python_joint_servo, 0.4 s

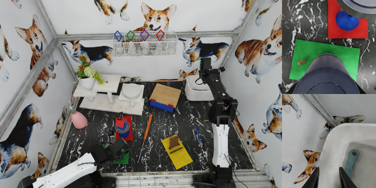R joints -4 142 140 -44 27 67, 624 -420 171, 58 -50 -64, -81 -30 -50, 34. L joints -52 48 30 -56 -24 -52, 149 221 79, 47 5 -88, 6 -100 -3, 66. Camera -129 67 884, 65 -1 -76, -3 -100 -1
right.servo_j([-0.067, 2.482, 2.447, -0.776, 0.478, 1.173])
right.gripper.move(0.034)
left.servo_j([-0.911, 0.845, 0.519, -0.974, -0.412, -0.911])
left.gripper.move(0.066)

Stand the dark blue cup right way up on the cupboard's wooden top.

left.servo_j([-0.914, 0.820, 0.570, -1.004, -0.421, -0.909])
left.gripper.move(0.025)
